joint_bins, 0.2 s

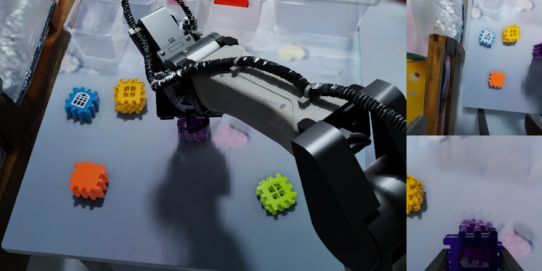R joints 37 114 86 -39 14 31, 395 17 91, 45 4 -89, 5 -100 -2, 49. L joints 13 77 98 -85 6 11, 272 274 315, 45 0 -89, 0 -100 0, 94. Camera -31 -20 733, 49 2 -87, 0 -100 -2

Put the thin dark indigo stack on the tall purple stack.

128 129 127 130 128 127 15 128 128 128 128 128 128 255
